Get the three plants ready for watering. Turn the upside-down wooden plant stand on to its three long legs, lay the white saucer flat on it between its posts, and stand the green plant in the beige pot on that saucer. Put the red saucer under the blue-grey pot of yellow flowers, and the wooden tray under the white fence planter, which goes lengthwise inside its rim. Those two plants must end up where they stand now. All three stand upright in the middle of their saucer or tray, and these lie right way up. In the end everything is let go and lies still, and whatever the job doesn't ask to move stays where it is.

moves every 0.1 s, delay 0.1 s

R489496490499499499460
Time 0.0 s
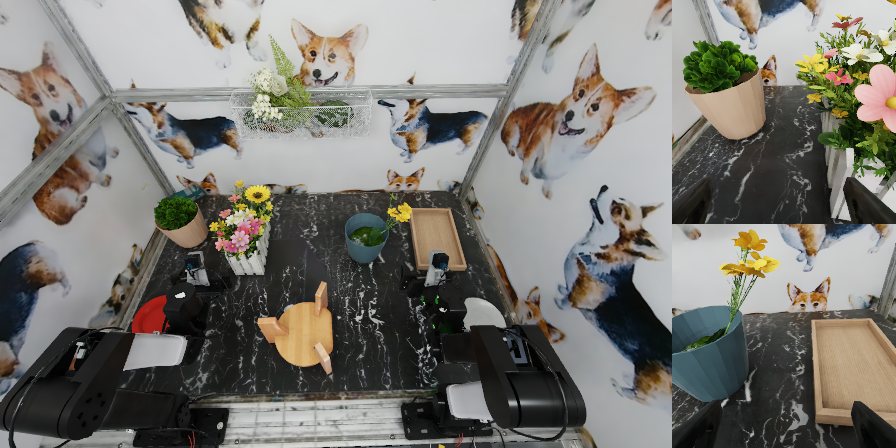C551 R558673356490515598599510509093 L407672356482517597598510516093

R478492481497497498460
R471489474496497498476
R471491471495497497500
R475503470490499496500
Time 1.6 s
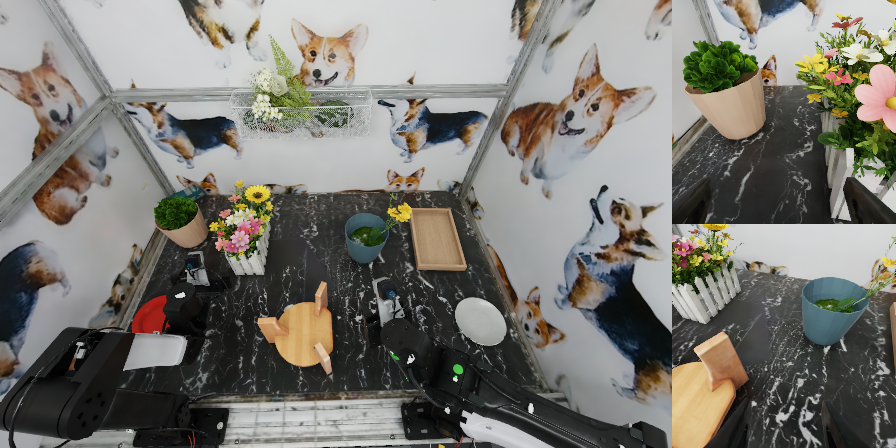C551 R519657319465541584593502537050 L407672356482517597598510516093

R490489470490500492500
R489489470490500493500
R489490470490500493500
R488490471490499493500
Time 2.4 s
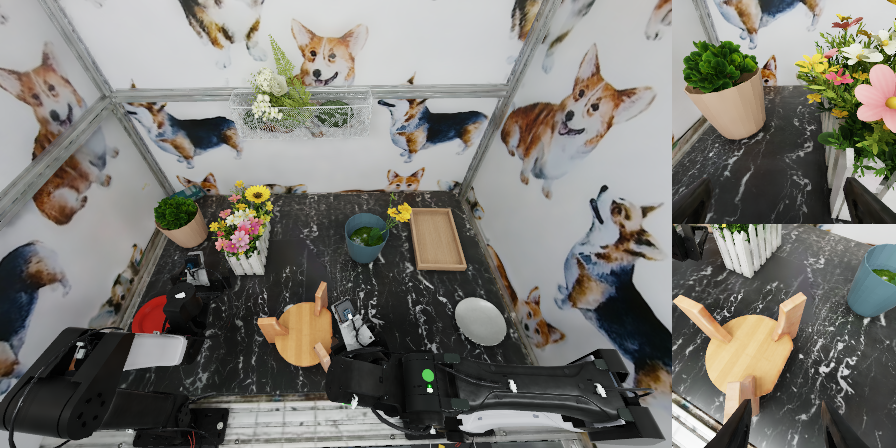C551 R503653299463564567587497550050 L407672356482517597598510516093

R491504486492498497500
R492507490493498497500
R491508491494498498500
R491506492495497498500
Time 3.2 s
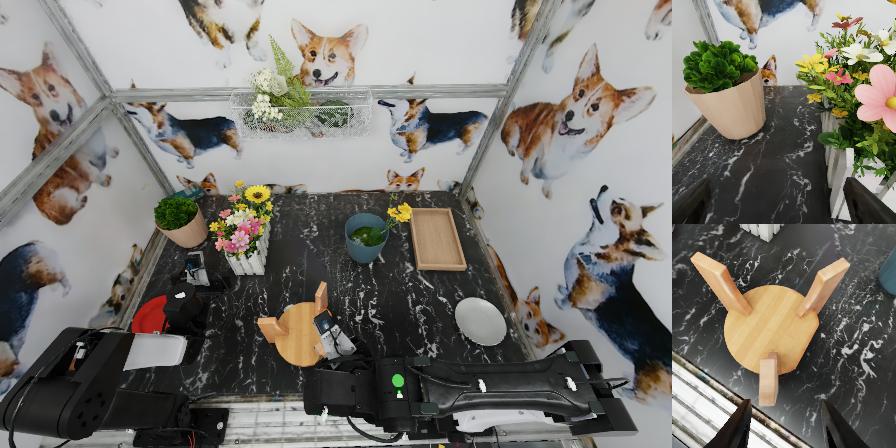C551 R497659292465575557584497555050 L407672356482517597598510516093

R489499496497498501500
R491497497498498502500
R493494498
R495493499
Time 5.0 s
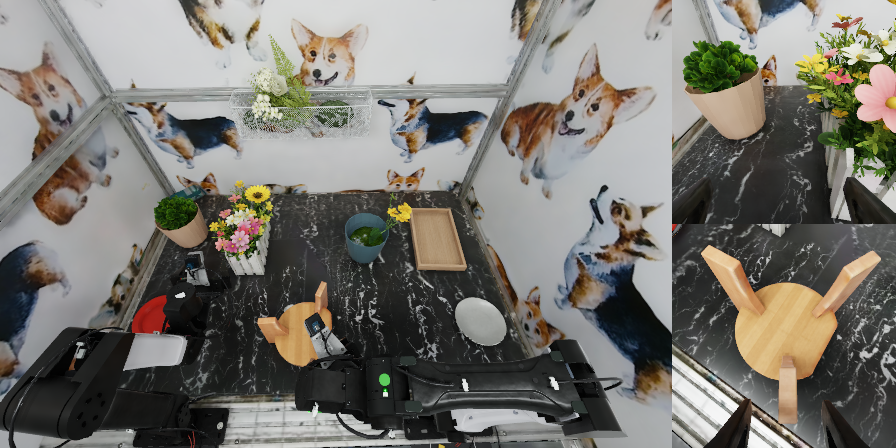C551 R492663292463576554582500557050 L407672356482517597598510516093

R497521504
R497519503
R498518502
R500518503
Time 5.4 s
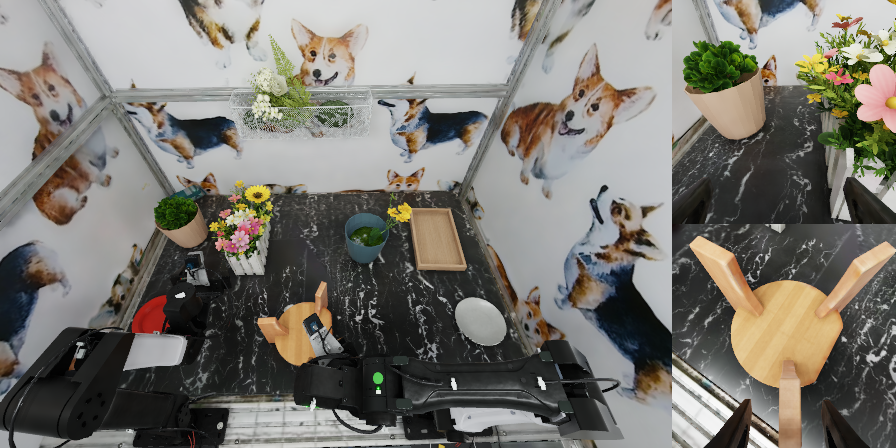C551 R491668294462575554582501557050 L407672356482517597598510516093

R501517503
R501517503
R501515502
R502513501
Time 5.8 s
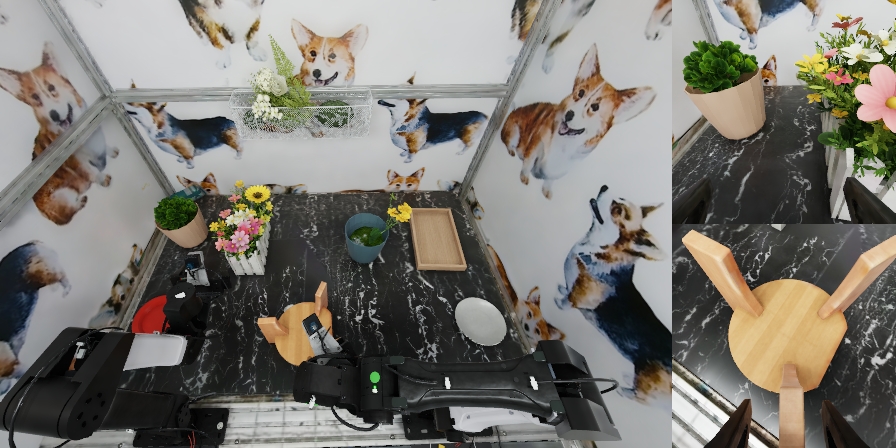C551 R490670295462575554582501557050 L407672356482517597598510516093

R503511500
R504510500
R504511500
R504509500
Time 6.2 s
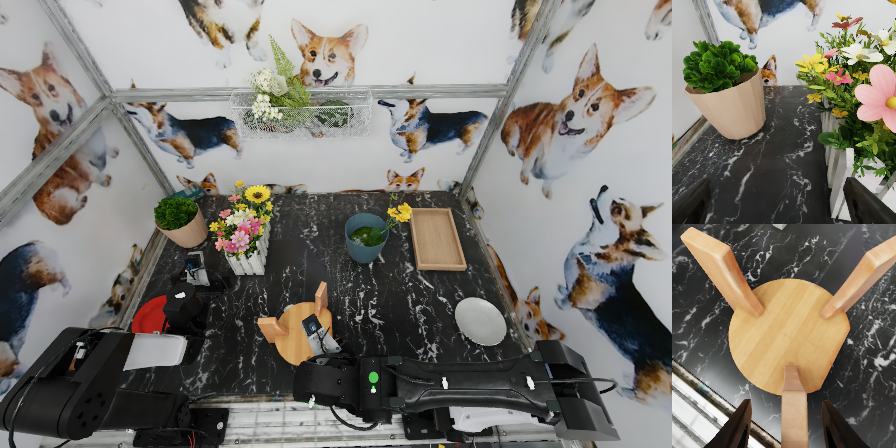C551 R490671295462575554582501557050 L407672356482517597598510516093

R502505500
R501502500
hold
hold
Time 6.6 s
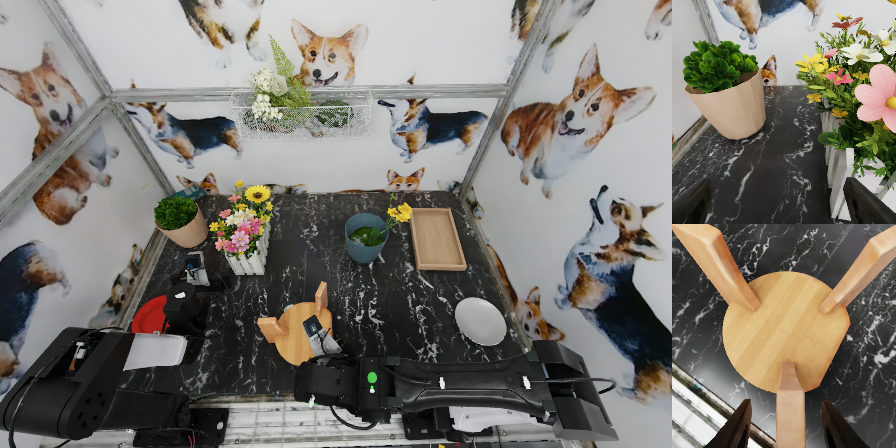C551 R491673295463576553582500557050 L407672356482517597598510516093

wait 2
R500500500500500500460
R500500500500500500460
R500500500500500500469
R500500500500501500484
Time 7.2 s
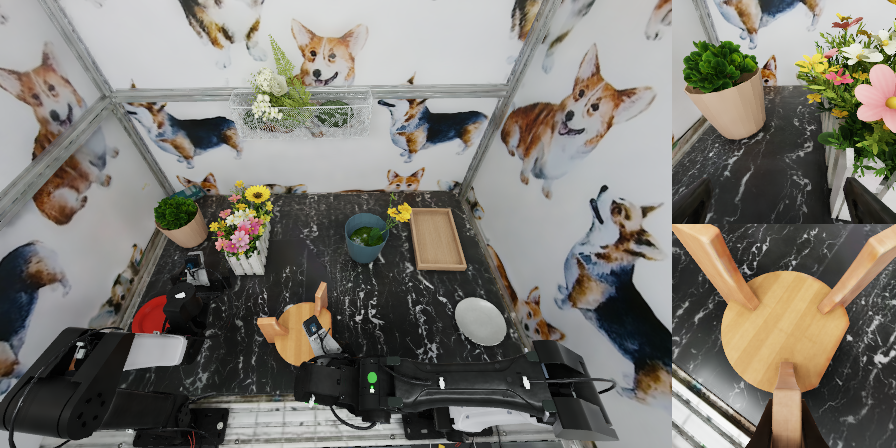C551 R491673295463576553582500557016 L407672356482517597598510516093

R500500500500501500485
R500500500500500500485
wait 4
R500487500 L500500500500500500460
R500474500500501501490 L500500500500500500460
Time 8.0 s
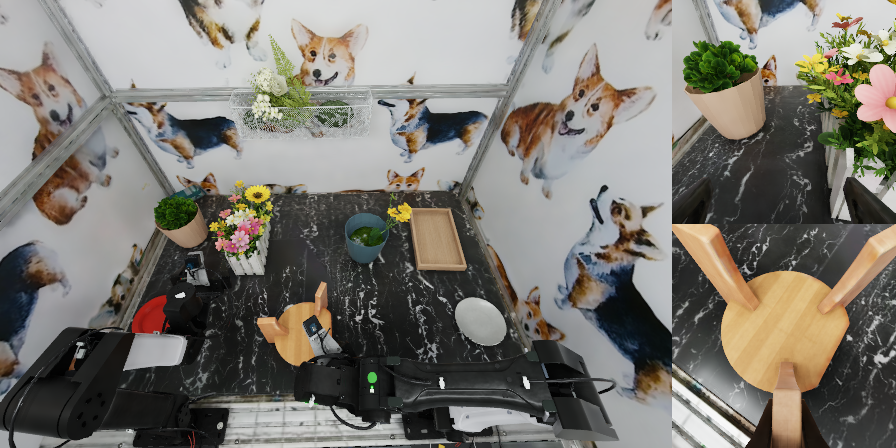C551 R491673295463576553582500557016 L407672356482517597598510516083

R499468501497502509490 L500500500500500500476
R498464503496504518490
R494461507496506526490
R491458509496507531490
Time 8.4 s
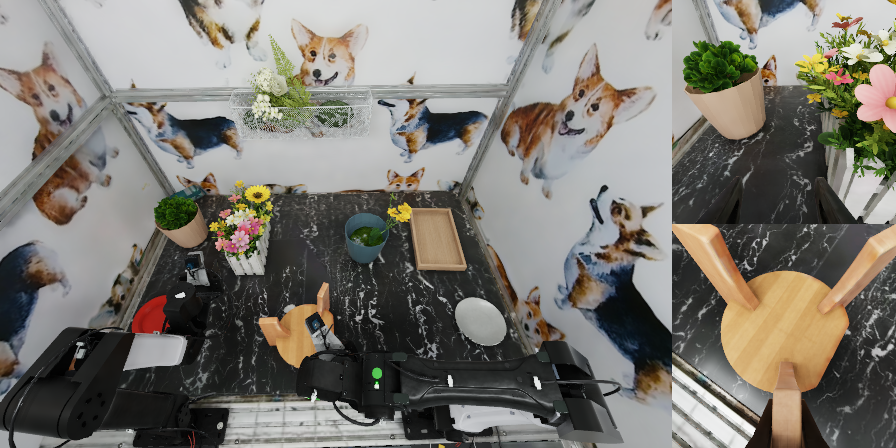C551 R493670294462578549583505556016 L407672356482517597598510516051

R487459511496508534490 L507495490500504493500
R483459512495508535490 L514490480499507487500
R480457512495507537490 L521484473499511482500
R478453513496507539490 L524485471496513479500
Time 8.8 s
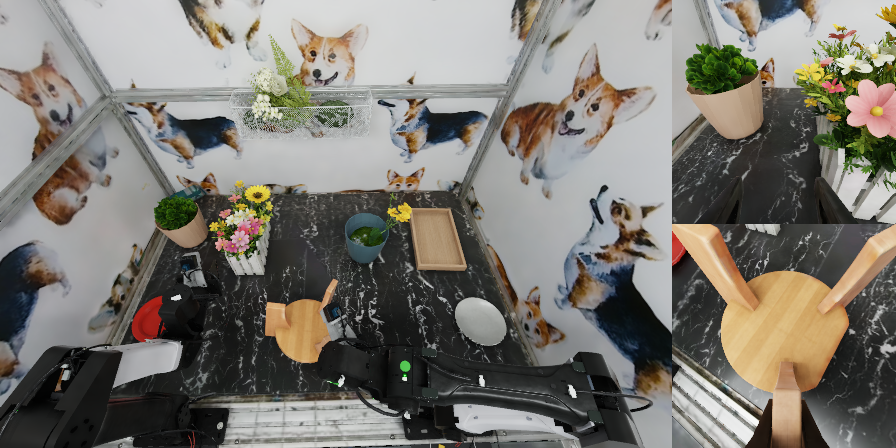C551 R494666296451574547584525548016 L408667353486515598599503514051

R477450513497506540490 L528494473491515478500
R476447513497506541490 L529501473487516478500
R476444514497506542490 L530500475485517478500
R476441514497506543490 L530493476486517478500
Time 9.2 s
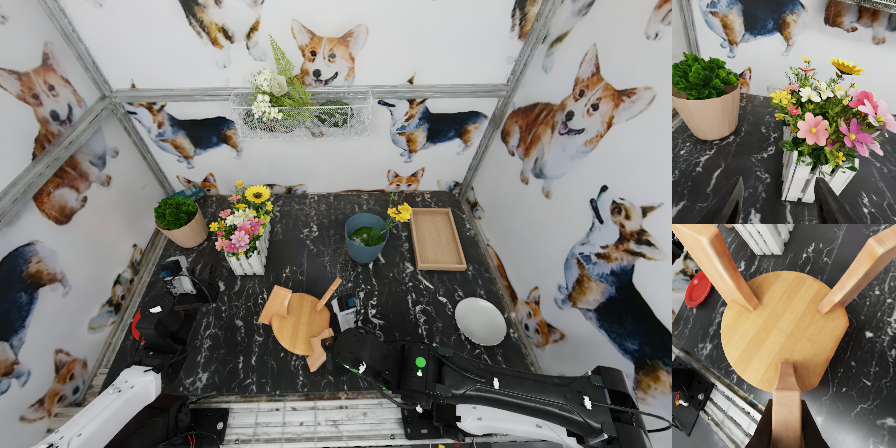C551 R493664299439565546579548538016 L414657344501514599599483501051

R476439514498505543490 L528488475486517478500
R477436514499505544490 L527487474486517479500
R477434514499505545490 L524486472485516479500
R479432514500505545490 L524483471485516479500
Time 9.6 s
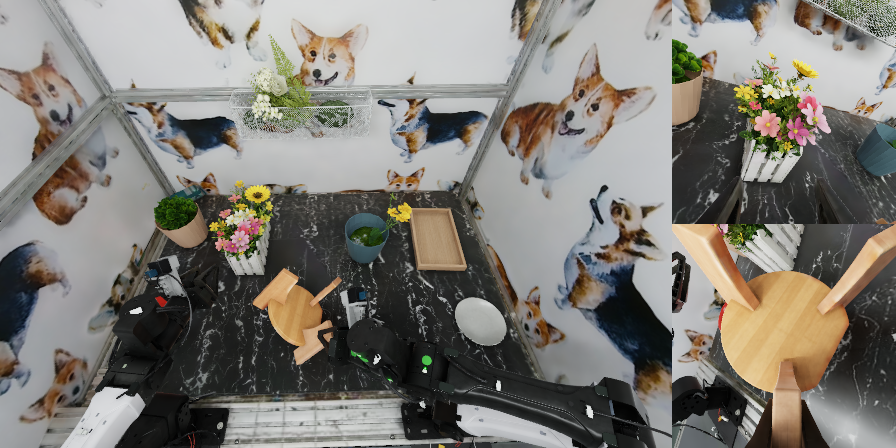C551 R491662303430554547569568526016 L422648337520518596592463487051

R480429515500505546490 L522480470484516478500
R481426515501505547490 L522478469484516478500
R483429511504503540490 L517487476487512484500
R484428511504503540490 L519486475487512484500
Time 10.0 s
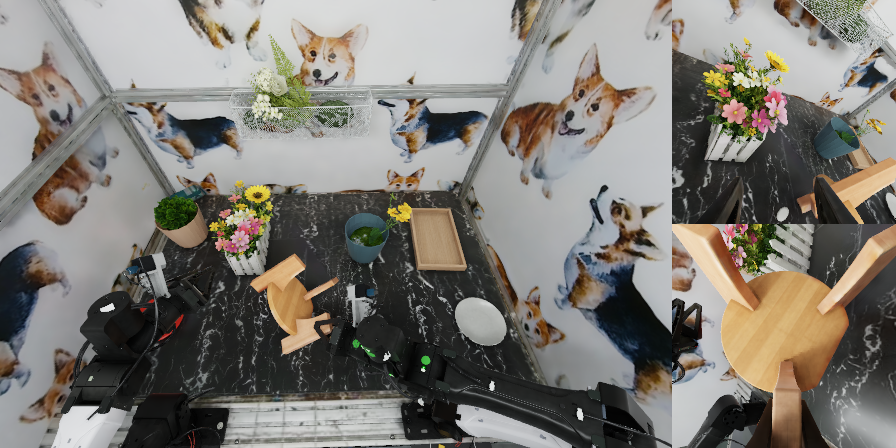C551 R489659307423540549552584514016 L426639330536522591581445482050

R485429512504504541490 L519483474486512483500
R487430515502505543490 L520472472486512481500
R490429516502506544490 L522466471486513480500
R491425516502506545490 L527472472484513479500
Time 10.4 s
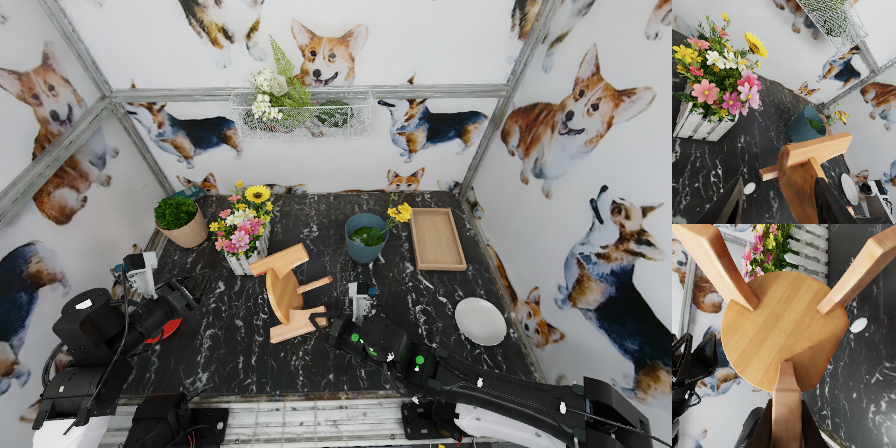C551 R486656310419527552535594505016 L430631323548524584570431481050

R494425511506504540490 L521486480486510484500
R497428507509503533490 L514498487489506489500
R499428508508504534490 L517494486488506488500
R500433507509504530490 L514492489491505491500
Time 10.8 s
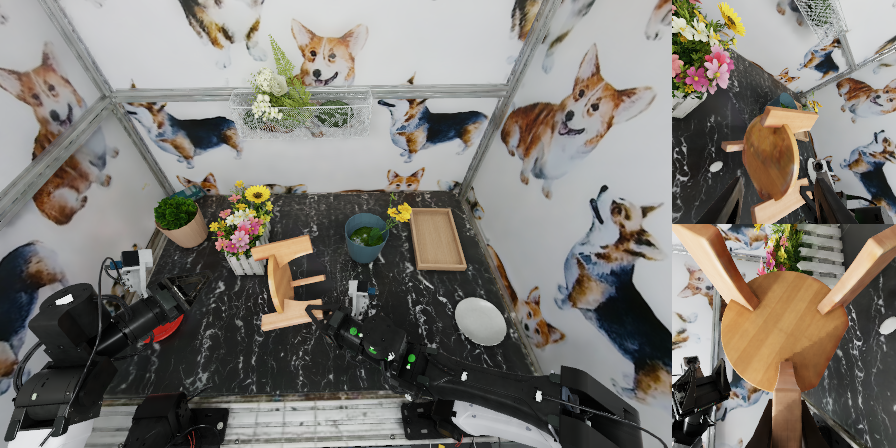C551 R483652313418515555517599498016 L435626317557526578558420484050

R500436510507505532490 L520485487491506489500
R501437510506505533490 L520485489491505488500
R502436510506505534490 L521486489490504488500
R503436507508504531490 L512489494492501491500
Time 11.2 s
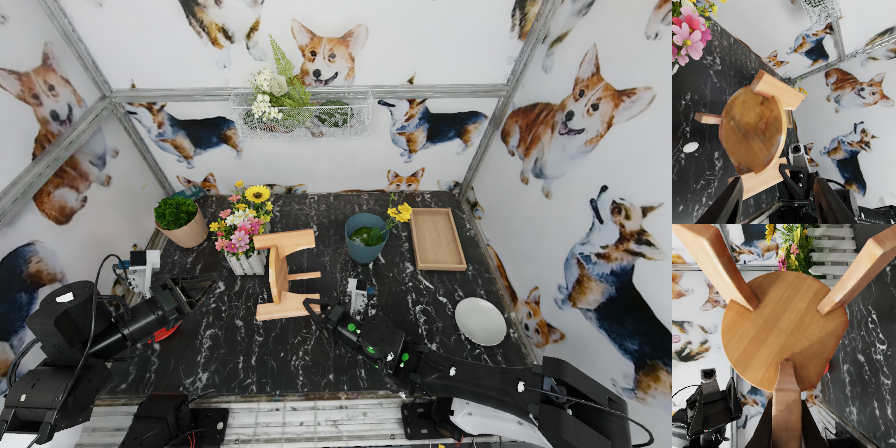C551 R482650316419507559505600494016 L442622313566526570548413487050

R505435505508504530490 L510492499493499492500
R505435504509504529490 L509495501493499493500
R505438504509503528490 L511496502494499493500
R505441502509503526490 L509493503496499493500
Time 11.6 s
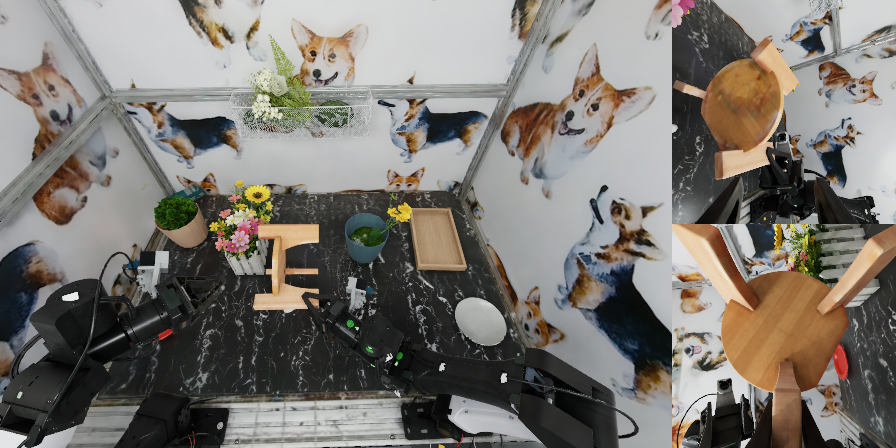C551 R481647318422500562493599492016 L446621311570527566541409493050

R505442501509502525490 L507491504498498494500
R506441501509502525490 L507491505499498494500
R505442501509502525490 L508492505499499494500
R505443499509502524490 L507493505499499495500
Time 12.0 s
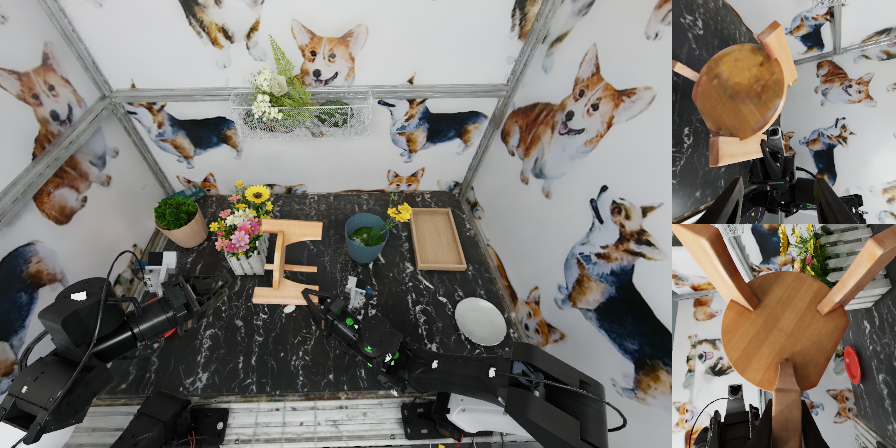C551 R481646320423496564487599491016 L449621311572526565537407497050

R505444498509501522490 L504494505500499496500
R506444498510501521490 L502496504
R505444497510500520490 L501496504
R505445496511500519490 L501497503
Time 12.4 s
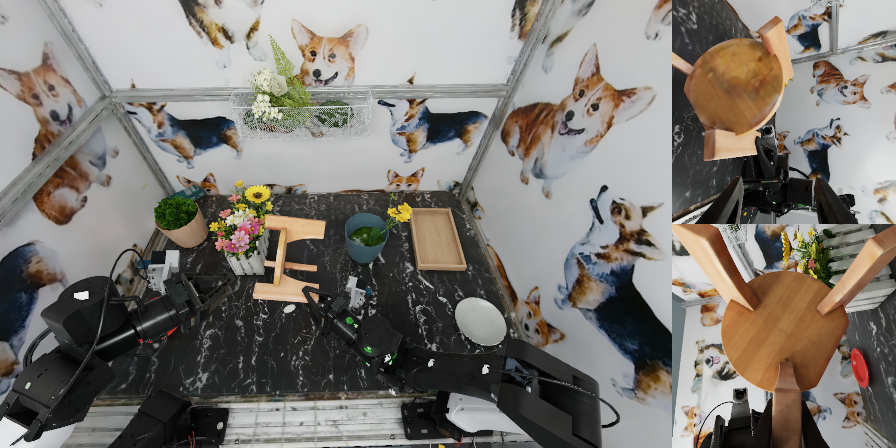C551 R481646321425493566482598490016 L450619311572525564533406499050

R505447496511500518490 L501498503
R505449496510500517490 L501498503
R504453496509500516490 L501499502
R504459496508499513490
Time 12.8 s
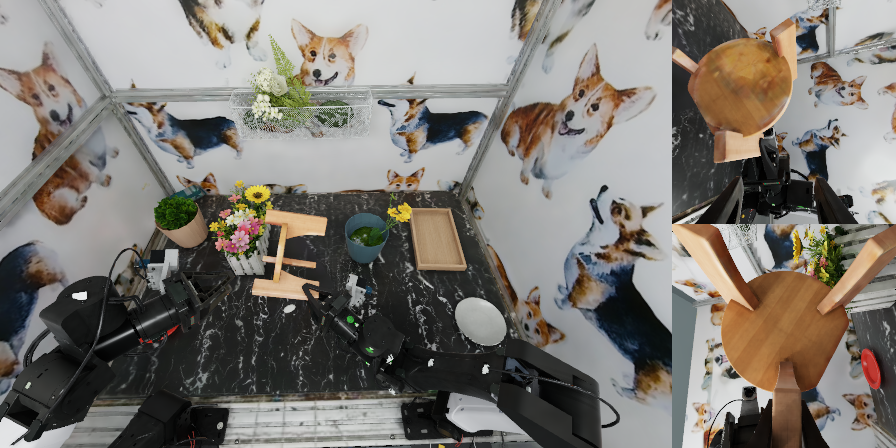C551 R481641321426488566477597492016 L450618312572523565532405498050

R504468496507499511490
R503479496505499507490
R502490498503500504490
R500498499
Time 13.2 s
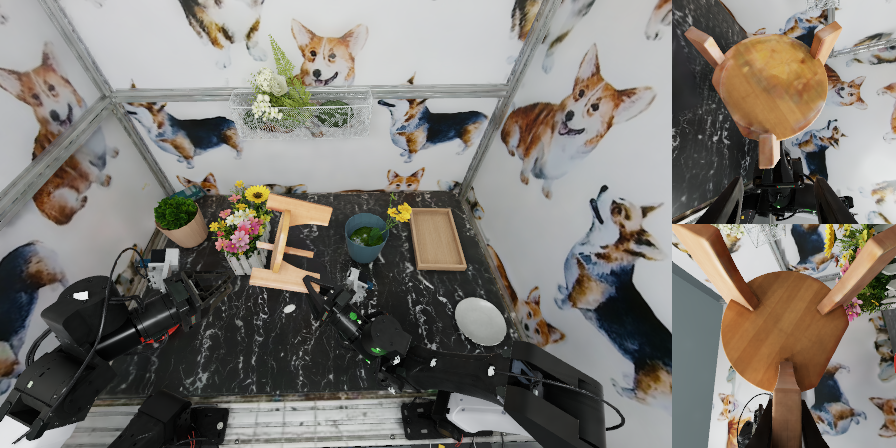C551 R482632321428476566467594498016 L451619312572523565532405498050

hold
R498504499
R498505500
R498505500
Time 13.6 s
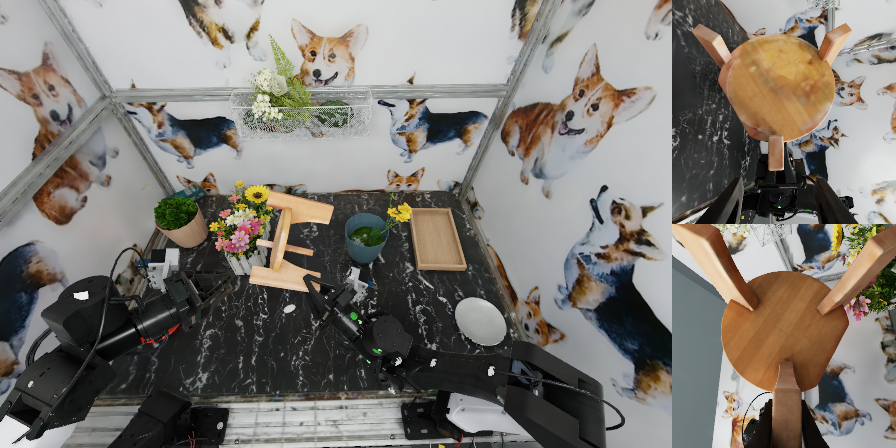C551 R483631320429474565465594500016 L451619312572523565532405498050

R499504501
R499504501
R499504501
R499504501
R499504501
R499504501 L510505505499501501500
R499504501 L518508508
R499504500 L518508510499501502500
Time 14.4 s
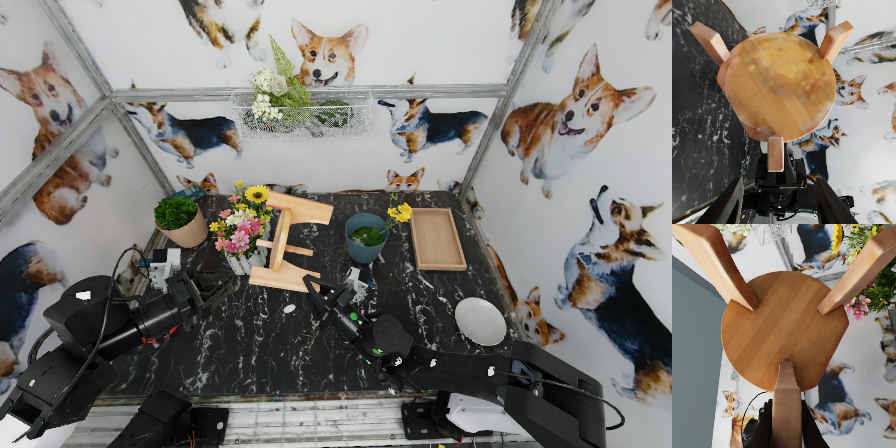C551 R483631320429474565465594500016 L452619312573524563533406498050

R499503500 L514506512
R500503500 L510500512502496499500
R500503500 L510499510502496499500
L509498509502497498500
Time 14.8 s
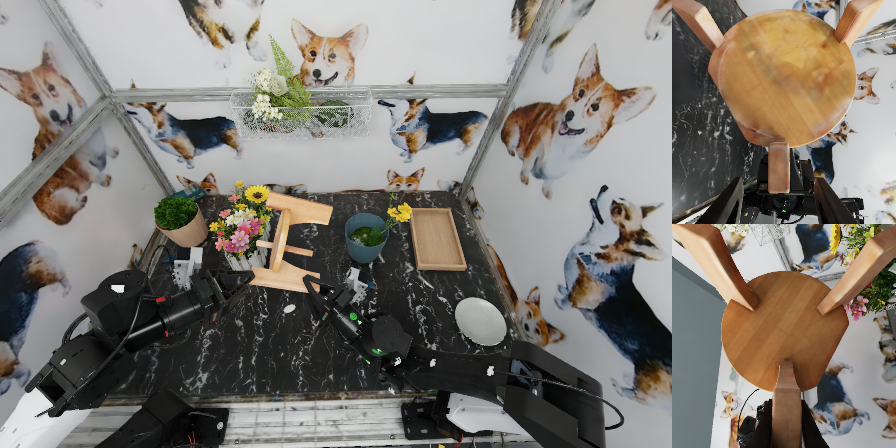C551 R482632320429475565466594499016 L459623314575527561535406499050

L506497509502496499500
L505498508502497499500
L505498506502498499500
L506499506502498499500
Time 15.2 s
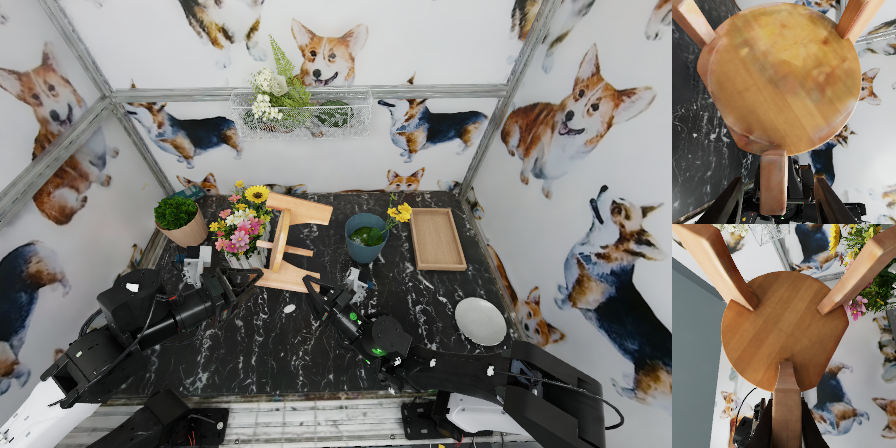C551 R482632320428475565466594499016 L462624316574527562535406499050

L506499505
L503497504
L500496504
L499496503
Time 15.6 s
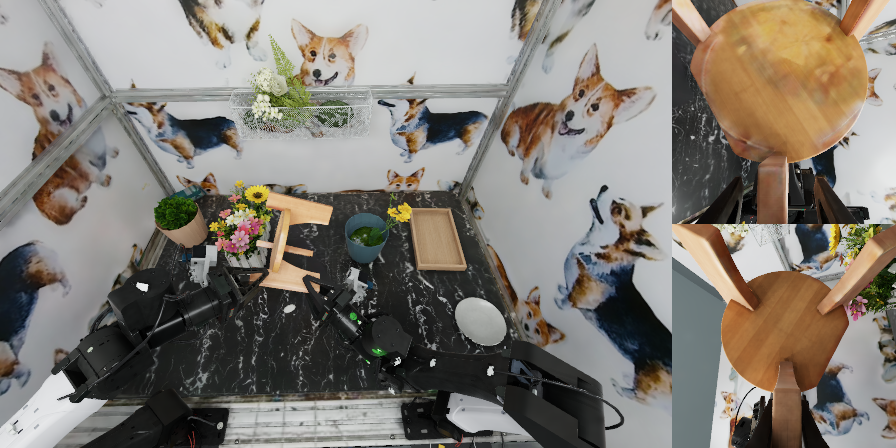C551 R482632320429475565466594499016 L464625317574527562535406499050

L499496502
L499497501
L499498501
L499498501
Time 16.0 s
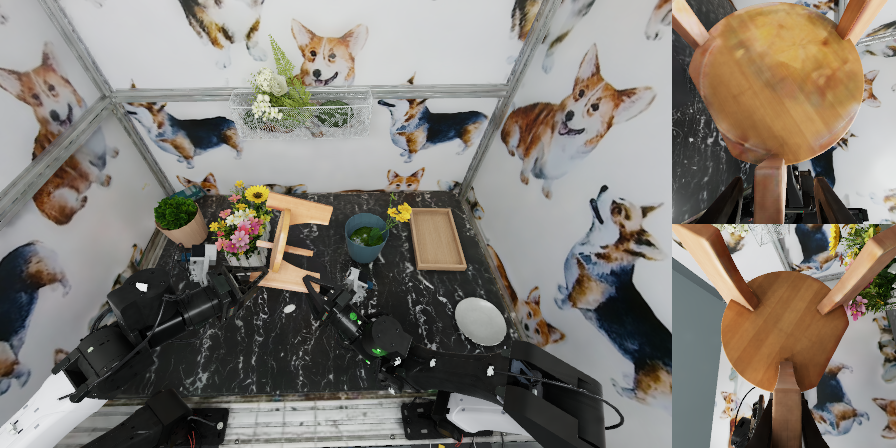C551 R482632320429475565466594499016 L464624317573526563534406499050

hold
hold
L500499499500500499460
L500499499500500499460
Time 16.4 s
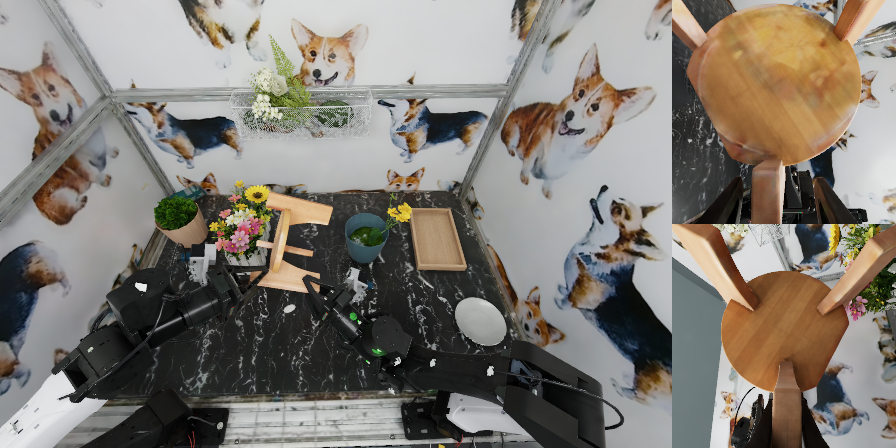C551 R482632320429475565466594499016 L464624317573525563534406498041

L500500500500500500469
R499503500 L500498500501500500484
R499503500 L500498500502501501485
R499503500 L500498499502501501485
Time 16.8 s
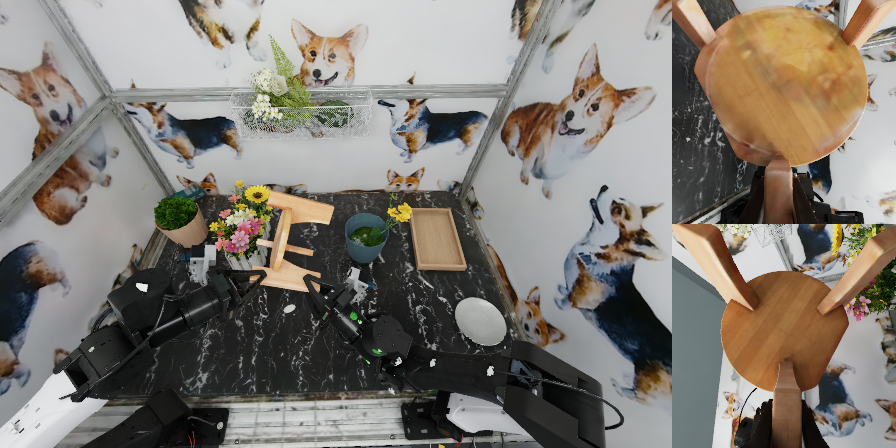C551 R483631320429474566465594500016 L464624318573526563532405501016

R499503500
R499503500
R499503500
R499503500
R499503500
R499503500
R499503500
R499503500
R499503500
R499503500
R499503500
R499503500
R499503500
R499503499500499498525
R499503499500499498525
R499502499499499499520
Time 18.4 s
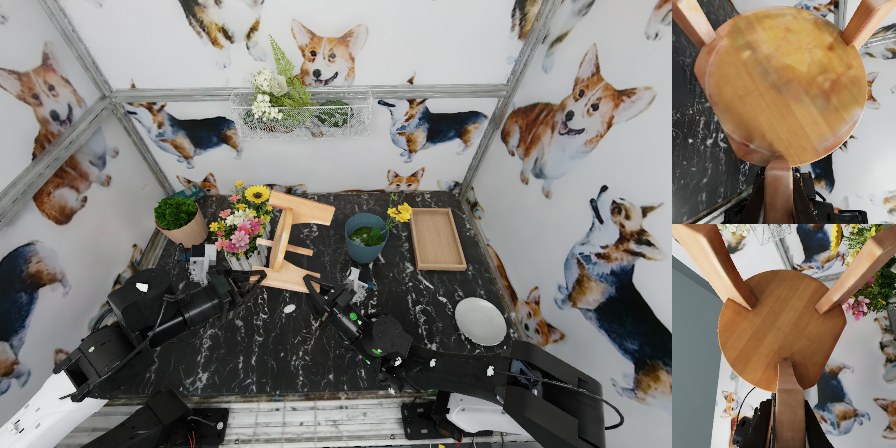C551 R482632320428475565466594500030 L464625318573527563536407499016

R501500501 L500493501499499496490
R503496502 L500491501499498495490
R503496502500502502500 L501491501499498494490
R503496502500502502500 L501491501500499495490
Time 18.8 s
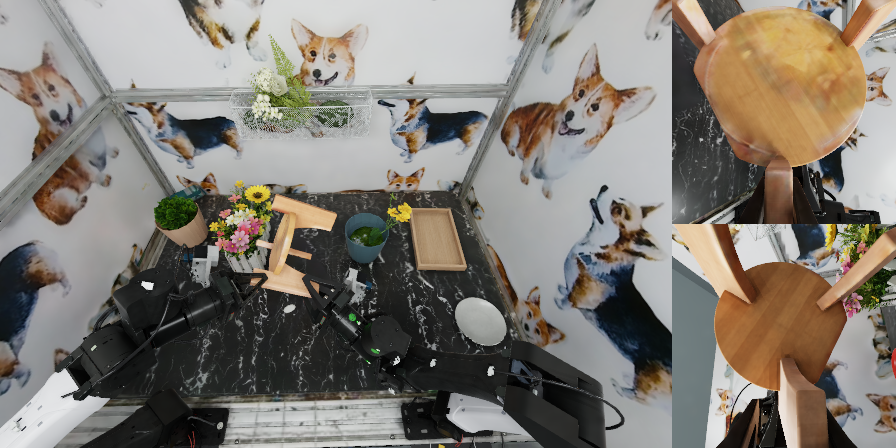C551 R482633319427476564469595499040 L463627318572529562538408499015

R502497502 L500491501500499495490
R514502498 L501491501501499496490
R525506493 L501491501502500497490
R535512489499501500500 L500497497504503502490
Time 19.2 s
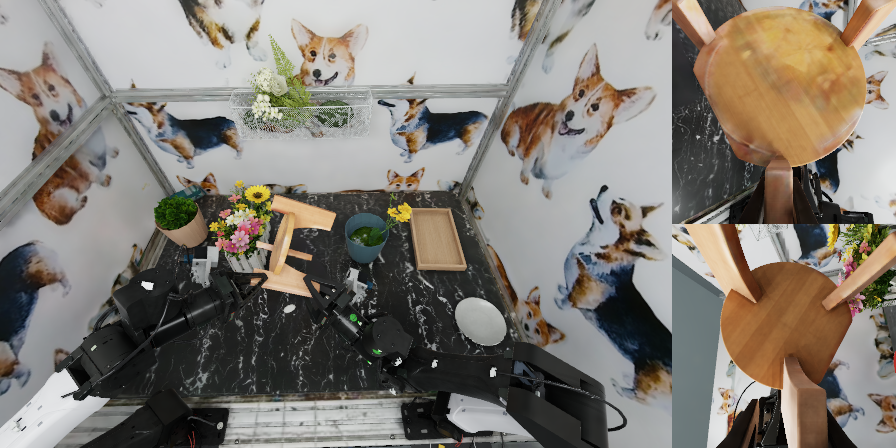C551 R483632319427475564468595499040 L464627317573529562536407502015

R537515489499500498500 L500502494507506507490
R536521501499499489500 L499509490509509512490
R533526510500498481500 L497515488509510515490
R525534520499496473500 L496520487508510517490
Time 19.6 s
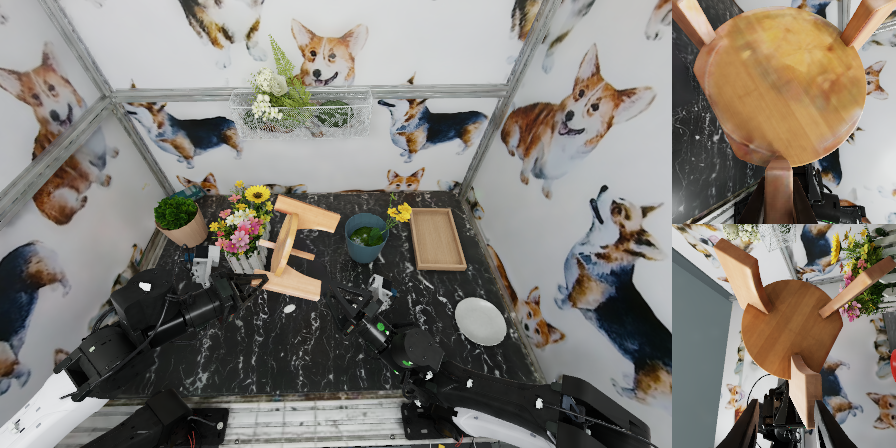C551 R498632317429472565466594504040 L464626316575529560539408495015

R512550522495492465500 L497521486508512517490
R503555525492490462500 L498522485508512517490
R500548525492489464500 L498523484508513517490
R498536524494488466500 L498523484508513517490
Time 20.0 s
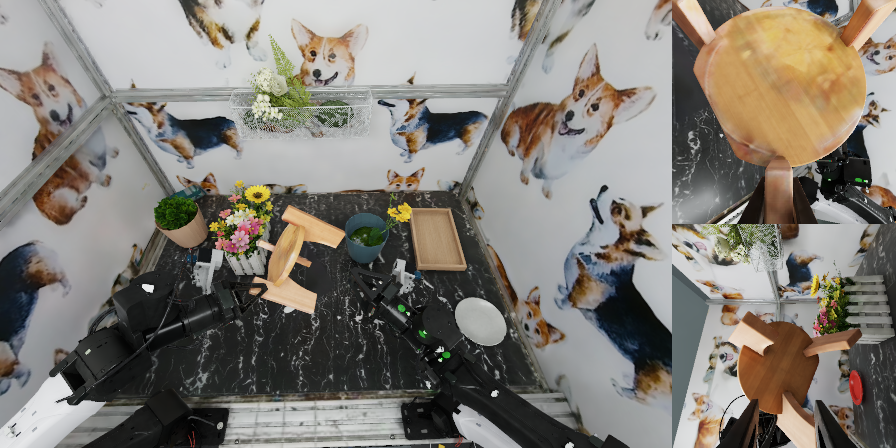C551 R508637327427490567491599506040 L463631313575535556552416484015

R499532524494489468500 L499523484508514517490
R499528524495490468500 L499523484508514517490
R499525524495491469500 L500524483507514517490
R498522525495492469500 L500524482507514517490
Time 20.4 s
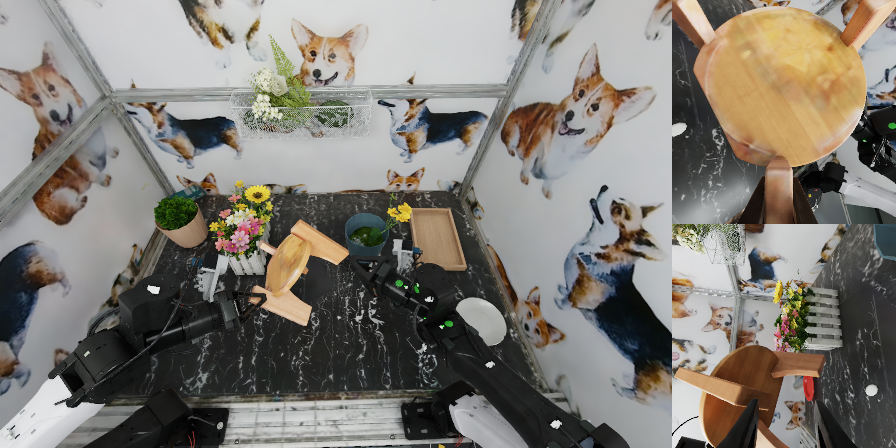C551 R509642338424514563520598503040 L462635311574542552562426473015

R499522526494493469500 L499524482507514517490
R499520526494494470500 L498527482506514518490
R501523526493495469500 L497527485506513517490
R503527526493496469500 L496526487507512517490
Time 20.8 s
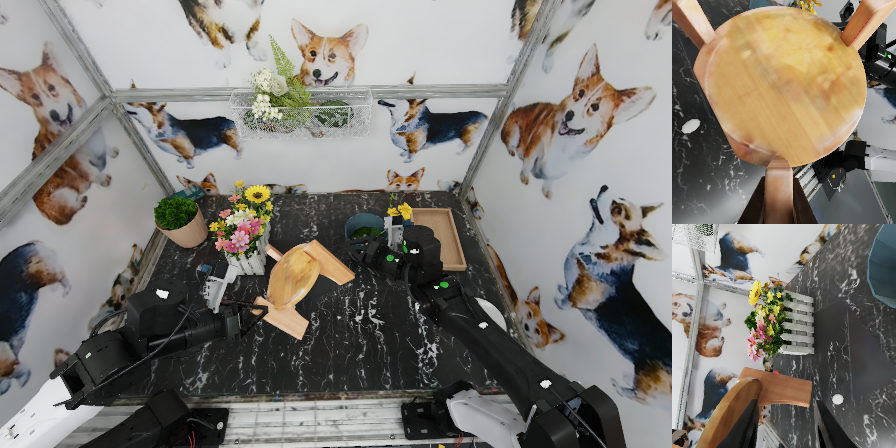C551 R507642348426534558545589504040 L462640306574549546567438460015

R505528526493497468500 L496526487507512517490
R505528525492498468500 L496526488507512518490
R506527525492498467500 L496526488507512518490
R504527523492498467500 L496527489507511518490
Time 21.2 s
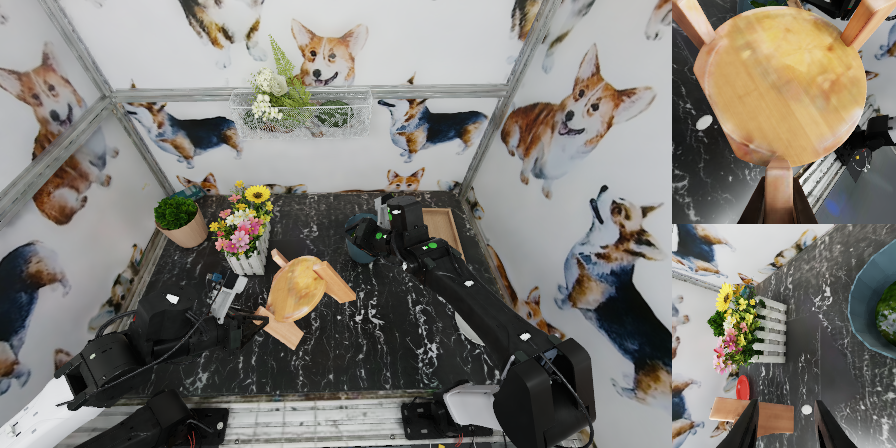C551 R507643359437553556566575504040 L462645303571556542570451447015

R504529522491497467500 L495528490507511518490
R505533521491497467500 L494530491506511518490
R506535521490497467500 L494530491506510518490
R507538519490497467500 L494530492506510519490
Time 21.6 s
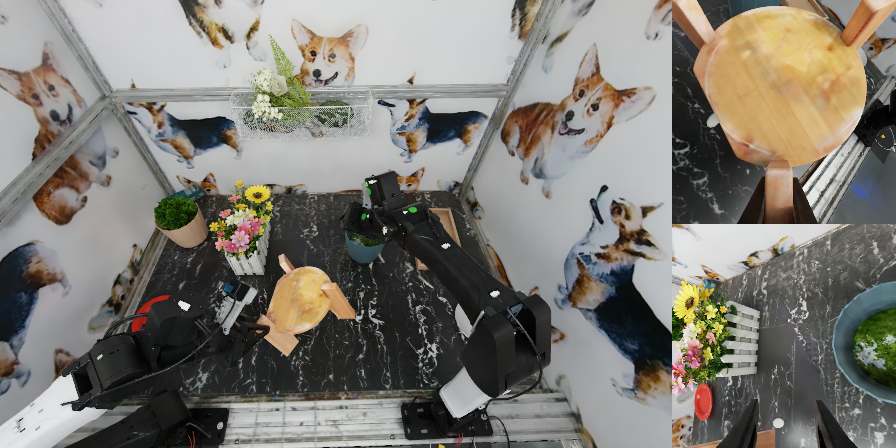C551 R506645370452569554584555505040 L462650301567563540569466436015

R507538518490497467500 L495530492506511519490
R508540514490497468500 L493528494506510518490
R509539509490498471500 L493526495505508516490
R510538504491498474500 L493524496504507514490
